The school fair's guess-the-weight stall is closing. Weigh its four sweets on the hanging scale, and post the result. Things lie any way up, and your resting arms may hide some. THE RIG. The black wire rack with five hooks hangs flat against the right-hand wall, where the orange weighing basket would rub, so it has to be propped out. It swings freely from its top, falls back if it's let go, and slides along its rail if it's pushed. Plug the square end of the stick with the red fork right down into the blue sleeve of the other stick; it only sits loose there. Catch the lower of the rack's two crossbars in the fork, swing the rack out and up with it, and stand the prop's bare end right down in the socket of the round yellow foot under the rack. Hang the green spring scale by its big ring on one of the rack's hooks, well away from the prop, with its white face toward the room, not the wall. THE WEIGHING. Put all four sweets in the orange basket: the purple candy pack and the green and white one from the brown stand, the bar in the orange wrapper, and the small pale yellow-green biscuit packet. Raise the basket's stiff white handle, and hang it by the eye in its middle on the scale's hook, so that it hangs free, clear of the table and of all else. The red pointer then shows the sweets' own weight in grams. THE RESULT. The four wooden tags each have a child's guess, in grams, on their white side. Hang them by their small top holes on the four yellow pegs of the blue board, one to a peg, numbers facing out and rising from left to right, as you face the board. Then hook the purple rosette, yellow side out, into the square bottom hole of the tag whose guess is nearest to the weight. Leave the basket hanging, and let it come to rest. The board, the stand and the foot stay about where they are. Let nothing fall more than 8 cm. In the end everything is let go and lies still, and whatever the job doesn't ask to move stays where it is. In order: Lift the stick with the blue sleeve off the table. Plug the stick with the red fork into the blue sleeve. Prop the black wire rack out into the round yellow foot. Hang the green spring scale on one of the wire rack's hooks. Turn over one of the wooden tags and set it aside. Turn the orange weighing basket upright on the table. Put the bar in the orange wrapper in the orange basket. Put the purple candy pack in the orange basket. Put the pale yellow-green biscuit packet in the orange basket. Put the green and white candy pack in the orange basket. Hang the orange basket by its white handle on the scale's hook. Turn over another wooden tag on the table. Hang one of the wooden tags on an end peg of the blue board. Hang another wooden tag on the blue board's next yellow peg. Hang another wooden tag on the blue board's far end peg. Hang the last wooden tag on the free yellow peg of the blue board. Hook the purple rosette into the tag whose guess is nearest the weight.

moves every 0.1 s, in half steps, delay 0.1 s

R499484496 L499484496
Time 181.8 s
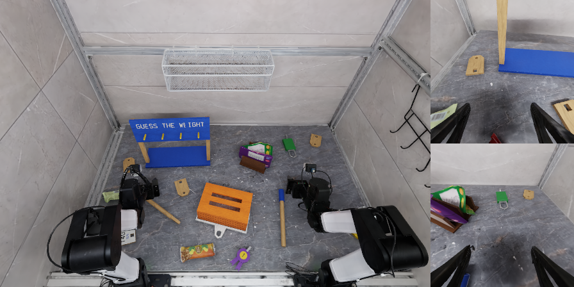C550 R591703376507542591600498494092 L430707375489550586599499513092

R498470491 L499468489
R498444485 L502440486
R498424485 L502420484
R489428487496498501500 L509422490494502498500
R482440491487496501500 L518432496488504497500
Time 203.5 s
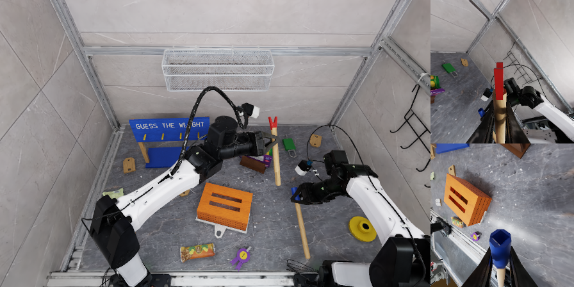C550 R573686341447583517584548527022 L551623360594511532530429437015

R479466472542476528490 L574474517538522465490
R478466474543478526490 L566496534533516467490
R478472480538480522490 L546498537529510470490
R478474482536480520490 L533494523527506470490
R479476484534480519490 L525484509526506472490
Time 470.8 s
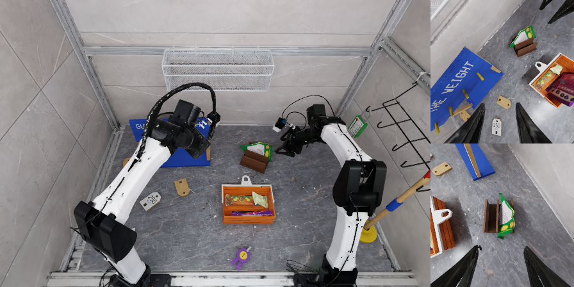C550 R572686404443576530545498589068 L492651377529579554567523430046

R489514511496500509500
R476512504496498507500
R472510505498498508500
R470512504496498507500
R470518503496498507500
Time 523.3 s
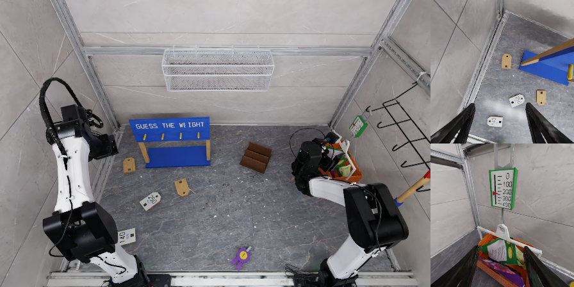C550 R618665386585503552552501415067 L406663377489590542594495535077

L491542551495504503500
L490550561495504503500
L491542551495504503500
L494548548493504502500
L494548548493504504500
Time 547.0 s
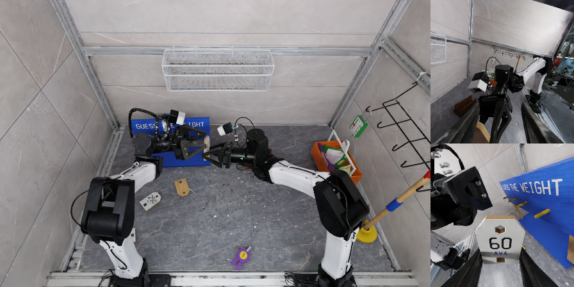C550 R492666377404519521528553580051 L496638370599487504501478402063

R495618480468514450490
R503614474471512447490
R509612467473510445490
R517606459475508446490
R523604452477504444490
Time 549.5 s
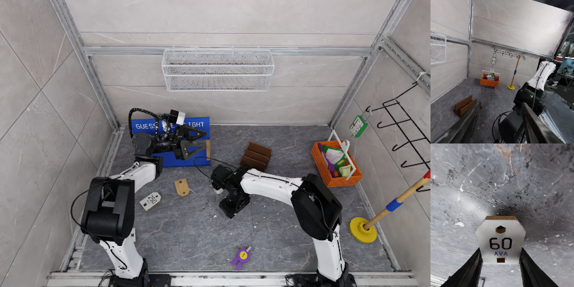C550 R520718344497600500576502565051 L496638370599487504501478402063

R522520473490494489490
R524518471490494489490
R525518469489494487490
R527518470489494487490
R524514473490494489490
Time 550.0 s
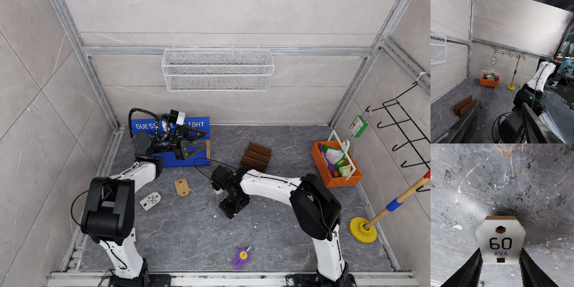C550 R521719344498600500575502566051 L496638370599487504501478402064

R518510478492496492490
R512504485495498495514
R504500493497500497514
R503500497499500498513
hold
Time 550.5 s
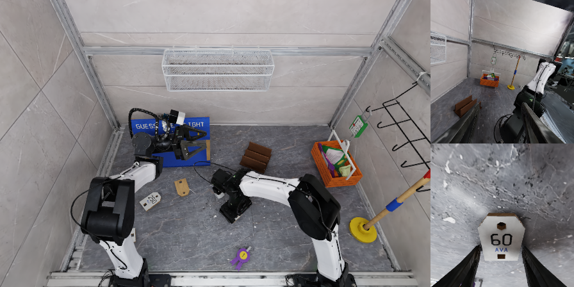C550 R523721341502600497574501567063 L496638370599487504501478402064

hold
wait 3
R497478503 L477496500499494502500
R497456503 L454494500499488502500
R480436513508504502500 L447490496501482502500
R463424523517506507500 L446486492503478503500
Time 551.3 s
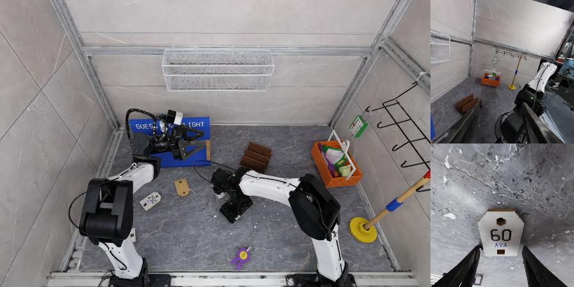C550 R523717341503600497574500567063 L491638371599488509506477403064

R441440534527512509513 L458490487503478505500
R428460539534516511513 L464498488503476505500
R439478536530516510507 L471506499499480504500
R434490538532518513500 L471516501497478505500
R424492546535522516500 L469522500496476507500
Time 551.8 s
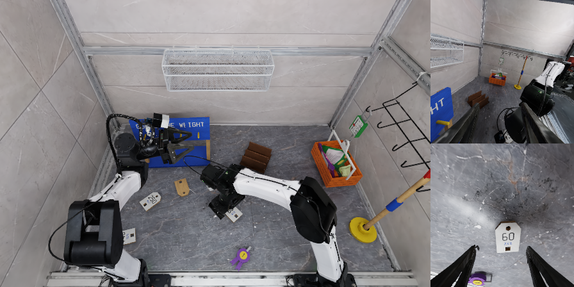C550 R513711345500599511577493564076 L485636368597491520518480404064

R428486545533520517500 L472522497497478505500
R415478546535520524500 L469522492500478508500
R411472547538522527500 L467528493497476510500
R422472544535520526500 L470528494496480507500
R413470541535522530500 L461518515497472505500
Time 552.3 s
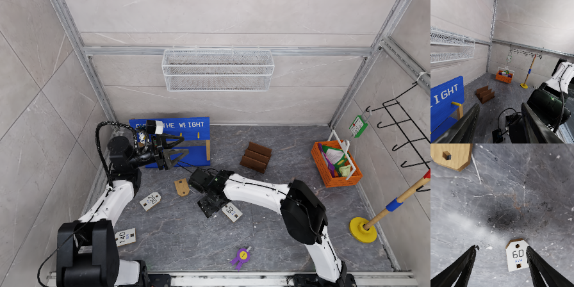C550 R500712350495596528582488555076 L479639365594495534532480408064

R407466539537524533500 L453512535495464505500
R419466539532520529500 L457510536495468503500
R410460534533522533500 L450504541495462503500
R409454532533524538500 L445498545495460503500
R421456531530522535500 L453494535498466501500
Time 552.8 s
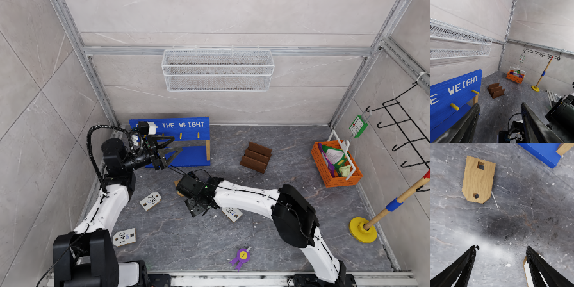C550 R488711353488590543588489546076 L471642372585499553551477417064

R420458529530520537500 L450492534499466502500
R423462531528520536500 L451486530501468502500
R423462533528520536500 L449484530501468504500
R438462529523516531500 L463482521503478503500
R454470531518512525500 L473480516505484503500
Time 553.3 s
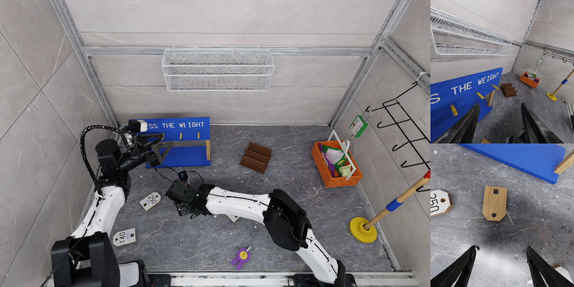C550 R477710354482583554592495539076 L462644378572504569567473431064

R465474538515510523500 L478474513507488504500
R468480541513510520500 L479472511507488504500
R470482542512508518500 L481468509510490503500
R473482538510508517500 L484468506510492503500
R475478539510508517500 L484466506512492503500
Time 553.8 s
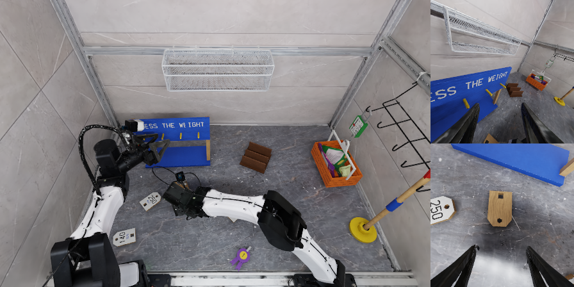C550 R474713356481581555592496538076 L459645380567506574572472437064

R477476541510508517500 L484466506512492503500
R477478541510508517500 L484466506512492503500
R478476538510506517500 L489466503512496503500
R479472532510506517500 L493466502512498503500
R480468528510506515500 L496466501512500503500
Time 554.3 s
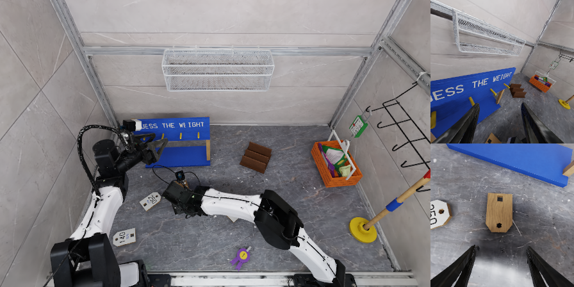C550 R474714358481581556593497536076 L457646381564507576575472440064

R481468526510504515500 L496464499512500503500
R481468526510504515500 L496464499512500503500
R481468526510504515500 L498468499512500503500
R484470523509506513500 L501480498508500502500
R489476518508504510500 L500492500
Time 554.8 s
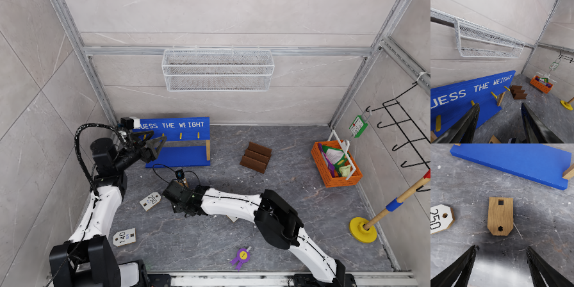C550 R472713360479579558593499536076 L457642381564505577575475439064

R493482513504502507500 L500496500
R499492504 L500496500
L502496501
R503498497
R503498497
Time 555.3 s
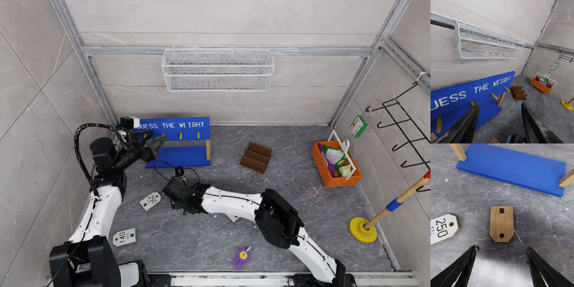C550 R471711362477577560594501535076 L457641381564504577576476439064

R503498497
R503498497
R503498497
R503498497
R501498496
R501496498
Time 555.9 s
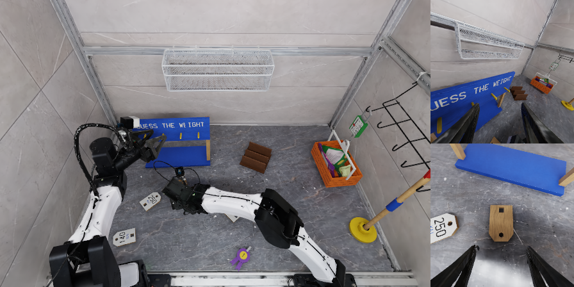C550 R471712362477577560594501535076 L457641381564504577576476439064

R499494498
R499494498
R494508509
R491520518
R488524522
R485530527
R483540525
R482550520
R487550511497496495500
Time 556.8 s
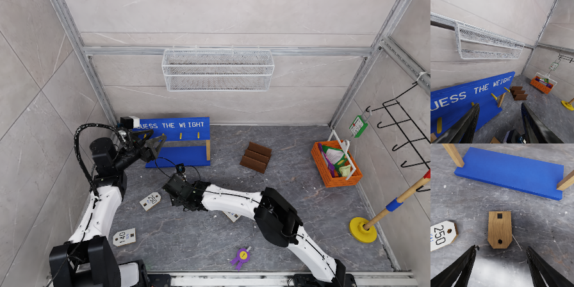C550 R471712366477576561594503533076 L457641381564504577576476439064

R487546511497496497500
R485542510
R484542514
R485544517
R486544513499496498500
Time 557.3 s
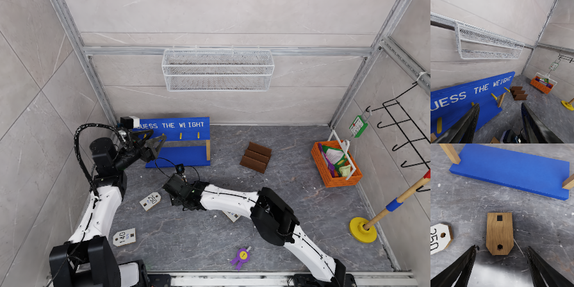C550 R470714368477576561595503532076 L457641381564504577576476439064

R489540510499494496500
R488536505499494498500
R489532503499494498500
R489532503
R491534504
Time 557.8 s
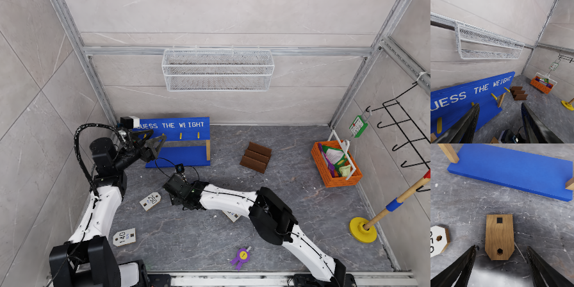C550 R469715368477576561594503533076 L457641381564504577576476439064

R491534502
R493530502
R496520501
R498504501
hold
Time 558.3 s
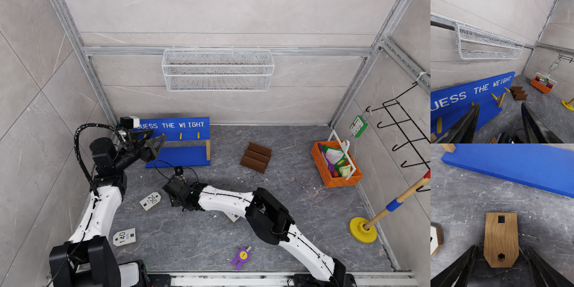C550 R468720369477577560594502535076 L457641381564504577576476439064

hold
R500498500500502500460
R500498500500502500460
R500498500500502500460
R502502499500502500460
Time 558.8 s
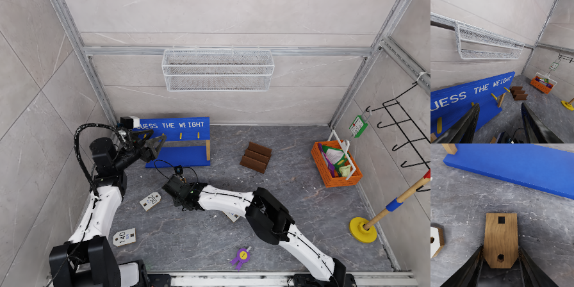C550 R468719369476577560594502535051 L457641381564504577576476439064

R502502499499502498460
R502502499501500498460
R502502499
R505504497
R504504499
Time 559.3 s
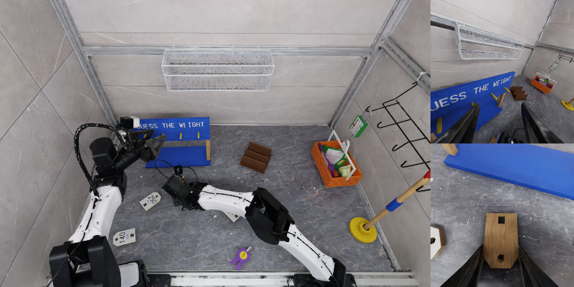C550 R468719369476577560594502535051 L457641381564504577576476439064

R504504499
R504482499
R505460497
R504432499
R502402501
R499404502
R499418502
R502436501
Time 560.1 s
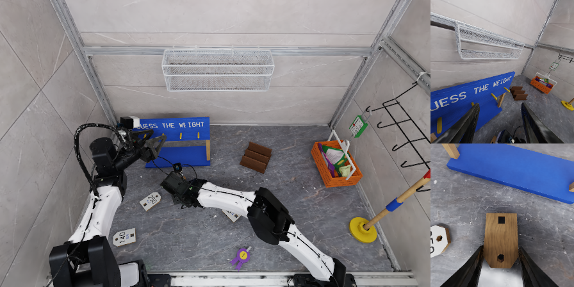C550 R469715369479578558594500535051 L457641381564504577576476439064

R501440502503502505490
R497438505504502507490
R494440507506502510490
R495452505506502510490
R497474503503502505490
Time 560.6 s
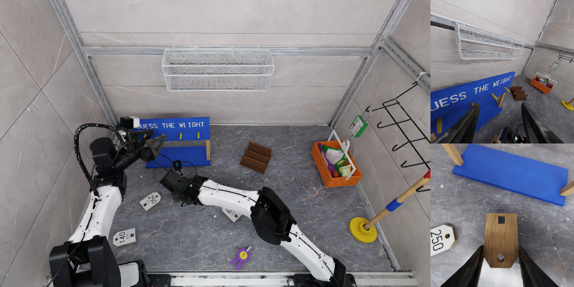C550 R469707369477577559594501535051 L457641381564504577576476439064

hold
R502516501
R502522499
R502522499
R502522499
R502520499
R502520499
R502520499
R501520498
R502518499
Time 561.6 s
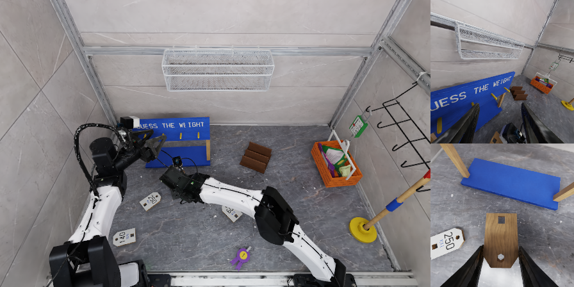C550 R468705369476576560594502534051 L457641381564504577576476439064

R501514498
R502506501
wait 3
R510486501492502506490
R520472503484504512490
R535450501474506522490
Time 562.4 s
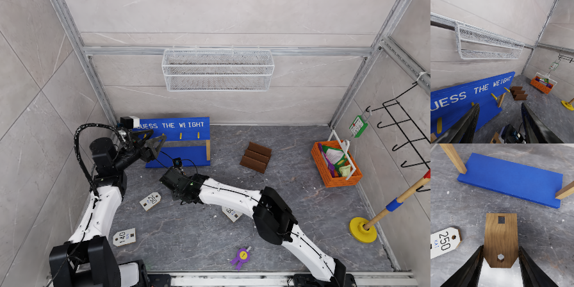C550 R469708369477578558594502533051 L457641381564504577576476439064

R548424498465508530490
R552390491461510537490
R544366483460510543490
R523388475469504537490
R526406463467504533490
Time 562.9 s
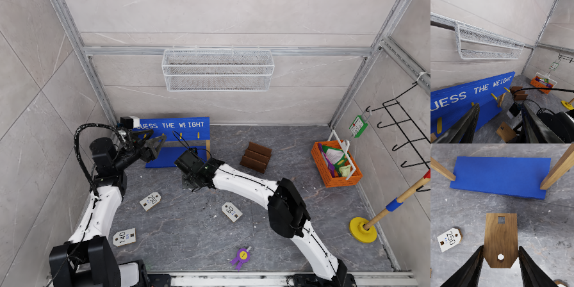C550 R480696372470584545595523521051 L457641381564504577576476439064

R534418457463504532490
R530434458467502524490
R536418458468502529490
R540404459467504533490
R534412459471504530490
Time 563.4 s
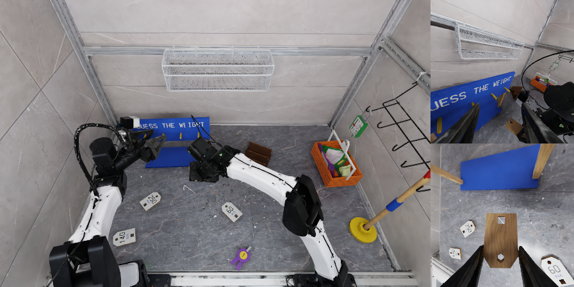C550 R487688368462587530592537509051 L457641381564504577576476439064

R536404456471504532490 L522502494507502506522
R539404448467504533490 L547504486511502511522
R535418447470502529490 L550504484513502514512
R535416447470502529490 L559510472520500520500
R536414443470502529490 L560516468525496523500
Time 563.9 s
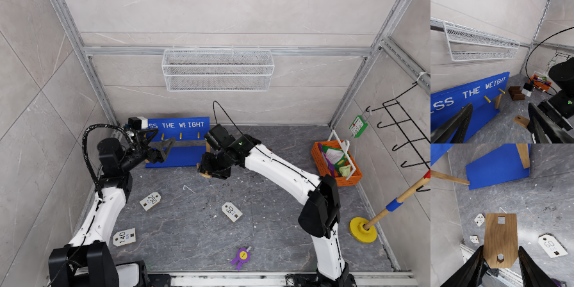C550 R494676364452585520587550495051 L465640379566503575574483435085

R536416441468502529490 L563522467526494526500
R539412438467502531490 L565516464530494527500
R542408435467504533490 L558510461534492528500
R538412434467502531490 L550510461535490526500
R537410429467502531490 L547512456537490526500
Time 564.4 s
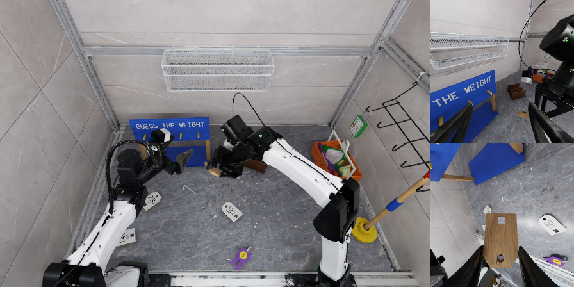C550 R503665358442581509578558479051 L481644369567502574574504433085

R538410427467500533490 L544514452537488526500
R536418427467500531490 L539514454535488524500
R533422430470500529490 L534512449537488524500
R528426433472498528490 L529512446539486523500
R523434436475496524490 L526514447536488522500
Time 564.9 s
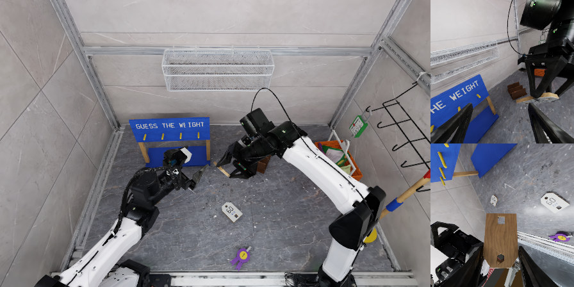C550 R510654351433574501569563465051 L492647358567498574572527436085

R514448448482494520490 L520514441538486520500
R507460458488494515490 L514516440540484521500
R501468465492492514490 L509518442536484520500
R502472469494492513490 L503520443534484519500
R501472471497492512490 L495518449533482517500
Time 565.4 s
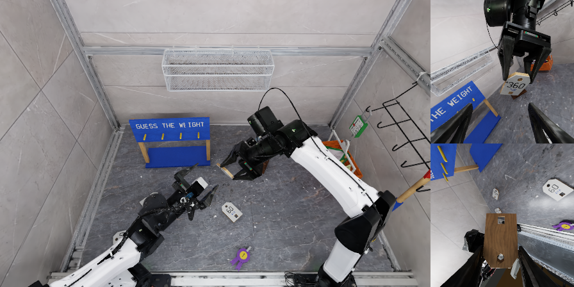C550 R511651348430571497566563460051 L499651344567492573567549444085

R501472473497494512490 L492522452531482514500
R502472476499494510490 L488518468524484512500
R500480484500496508490 L494514484522484510500
R500490492 L502512492522486510500
L506514493519488507500
